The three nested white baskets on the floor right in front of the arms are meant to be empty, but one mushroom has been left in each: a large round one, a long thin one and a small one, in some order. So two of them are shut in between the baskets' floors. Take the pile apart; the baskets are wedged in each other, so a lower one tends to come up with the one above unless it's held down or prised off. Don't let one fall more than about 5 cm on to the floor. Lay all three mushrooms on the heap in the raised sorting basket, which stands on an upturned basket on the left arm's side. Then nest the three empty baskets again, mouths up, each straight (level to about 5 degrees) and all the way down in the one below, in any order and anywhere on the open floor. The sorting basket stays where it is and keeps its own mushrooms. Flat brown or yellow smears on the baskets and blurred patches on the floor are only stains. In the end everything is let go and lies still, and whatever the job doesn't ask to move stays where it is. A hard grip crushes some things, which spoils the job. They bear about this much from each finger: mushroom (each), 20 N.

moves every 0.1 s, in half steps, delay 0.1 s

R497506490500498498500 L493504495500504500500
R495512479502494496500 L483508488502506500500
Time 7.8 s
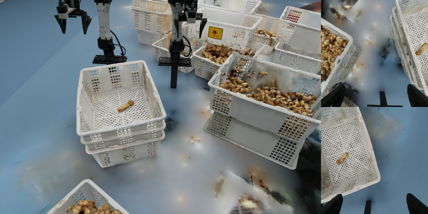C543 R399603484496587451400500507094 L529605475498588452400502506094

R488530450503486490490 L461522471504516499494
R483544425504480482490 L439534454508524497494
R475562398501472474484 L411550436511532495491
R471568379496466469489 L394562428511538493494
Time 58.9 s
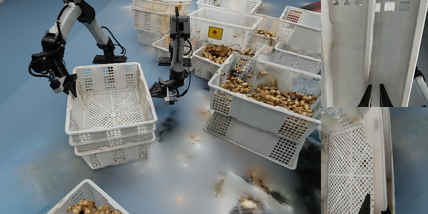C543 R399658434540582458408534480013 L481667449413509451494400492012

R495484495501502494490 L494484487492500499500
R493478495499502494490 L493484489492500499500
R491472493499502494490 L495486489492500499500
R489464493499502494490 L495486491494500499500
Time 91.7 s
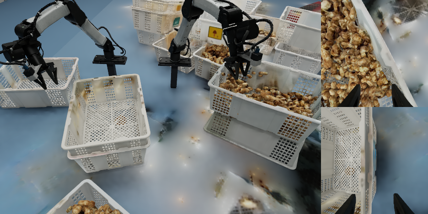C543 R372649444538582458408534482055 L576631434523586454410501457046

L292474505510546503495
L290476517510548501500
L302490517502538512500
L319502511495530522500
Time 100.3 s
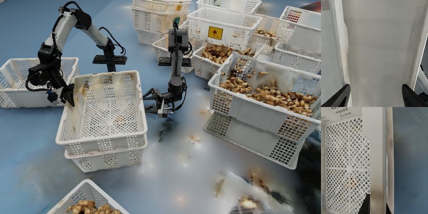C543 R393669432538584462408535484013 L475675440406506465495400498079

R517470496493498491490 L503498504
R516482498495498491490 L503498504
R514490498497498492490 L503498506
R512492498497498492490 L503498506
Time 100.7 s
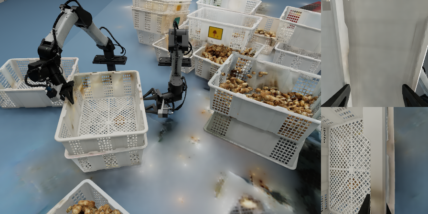C543 R394666432538584461408535484013 L475675440407507464495400496079

R510492497497498492490 L501498506
R508492499499498492490 L501498504
R508494499499498494490 L500496502
R508494499499498494490 L500498502
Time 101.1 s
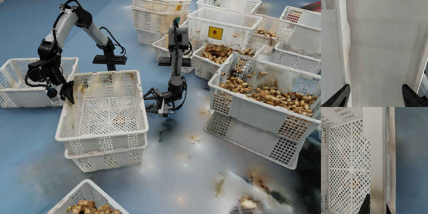C543 R394666432539583461408535483013 L476675441407507464494400495079

R508494499499498494490
R508494499499498494490
R508494497499498494490
R506494497497498494490
R506494497497498494490
R506498499
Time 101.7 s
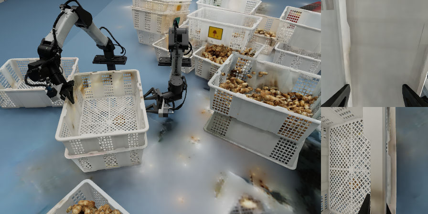C543 R395666432539583461408536483013 L476675441407507464494400495079

R506498499
R506498499
R506498499
R506498499
R506498499
R506498499
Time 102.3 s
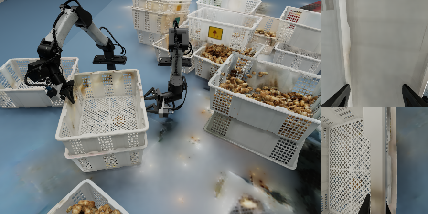C543 R395666432540583461408536483013 L476675441407507464494400495079

R506498499
R506500499
R506498499
R504486499
R502474500501500496490
R500444502503500494490
R496422503505500495490
R493404505507500495490 L511496507498502500495
R495400509508500497490 L524496515498500500495
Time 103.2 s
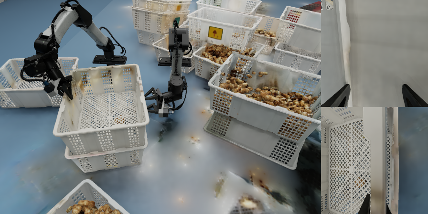C543 R395653430543581460409538481013 L476675441407507464494400496078

R494404513510502497490 L545494530498500500486
R495418524517502496490 L566488537498500500489
R486462532523506495490 L559482514492490487490
R475502535529508494490 L541478491487484472495
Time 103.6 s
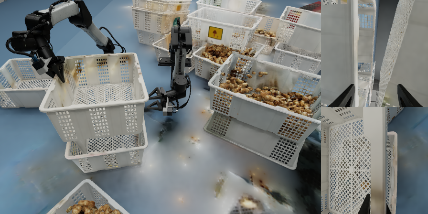C543 R396627428542577452409535476013 L484675445408509462493400494063

R461546535533512494490 L513486474492482455500
R448564530533516498490 L503502464497478441500
R425568533526520499490 L498526469507480432500
R409560537522526501490 L497540473512484425500
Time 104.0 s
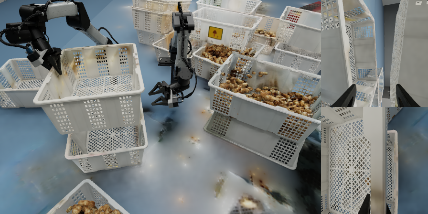C543 R391625432543578455410540482013 L485667441414523454472404503060

R374558552520536501490 L505542480514492421500
R348548567516544502490 L509540491516498419500
R326526581509550505490 L512534502516506419500
R317504589505554509490 L515528512516512419500
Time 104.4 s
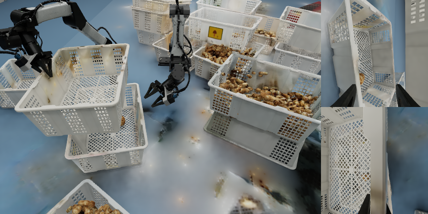C543 R371634441539580454411545502013 L483667436428551453442419501060

R324496600503556510490 L517522522518518422500
R335500610507556509490 L521516527518522424500
R351510624509556505490 L522508533520528426500
R358516633512556504490 L524502535520532426500
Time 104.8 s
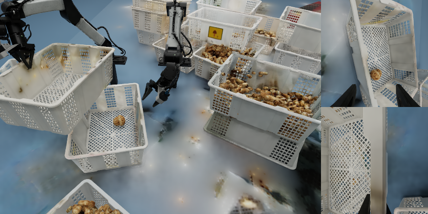C543 R344630457522579443413543526013 L483667436444574463419442507060

R365520644512556502490 L525500540521536428500
R366518650512558502490 L526508546525538429500
R375516657512558504490 L532520552531542429500
R386514663512558504490 L535530557535544430500
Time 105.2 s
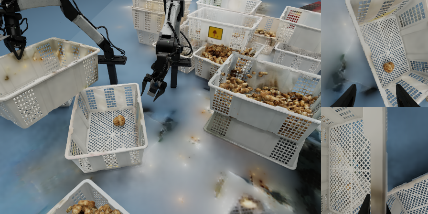C543 R322631480506579439425544549013 L482659437462588471408468523060

R403514671514556502490 L538530561537546430500
R413512676512556502490 L538522563539546432500
R425514678512556500490 L520518563536550436500
R433516679512556500490 L504520563536554440500
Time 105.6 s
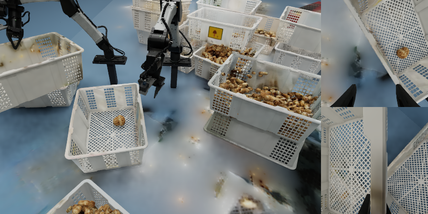C543 R308631506489579440442544568013 L482657439481597484410489542060

R443516658512550500490 L451544564530554451512
R452516637512542500490 L407564563525552463512
R467516597512532500490 L375580565522550471516
R477516570512524498490 L363582563517546476510
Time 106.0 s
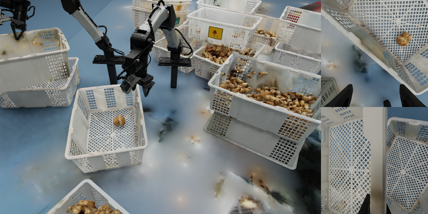C543 R300631529477580444458544580013 L465662446492599494425498566076

R485516538512516498490 L371588562513540479514
R489514525510510499490 L383592564509536481509
R489514521510508499490 L425614549508526483507
R490514519510508499490 L456634531504518484500
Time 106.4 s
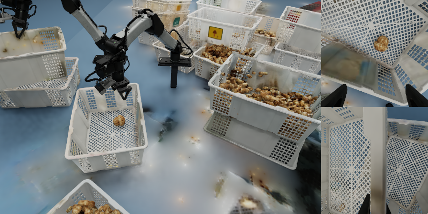C543 R300631531475580445461544581013 L441673457494600499442498581090

R492514517510508499490 L489646509502508486500
R492514517510508499490 L512654502502502486500
R492514517510508499490 L518632498502500486500
R492512515510506499490 L518608498502500486500
